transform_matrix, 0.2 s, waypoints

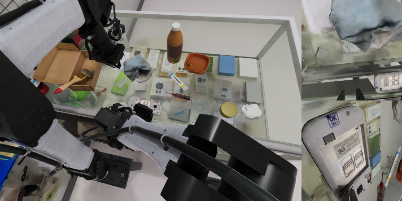R 238 100 21, 70 -11 -71, 69 -18 70, 0. L 356 238 130, 11 -3 -99, -12 -99 2, 11. Camera 59 -1 548, 38 18 -91, 21 -97 -10
right matrix: 0.203 0.687 0.698 0.238 0.978 -0.178 -0.110 0.100 0.049 0.705 -0.708 0.021; gripper: 0.000
left matrix: 0.988 -0.116 0.106 0.356 -0.113 -0.993 -0.029 0.238 0.108 0.016 -0.994 0.130; gripper: 0.011

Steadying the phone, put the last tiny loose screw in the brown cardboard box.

right matrix: 0.196 0.711 0.675 0.235 0.980 -0.171 -0.105 0.101 0.041 0.682 -0.730 0.017
left matrix: 0.990 -0.131 0.047 0.331 -0.131 -0.991 -0.011 0.173 0.048 0.005 -0.999 0.121; gripper: 0.010
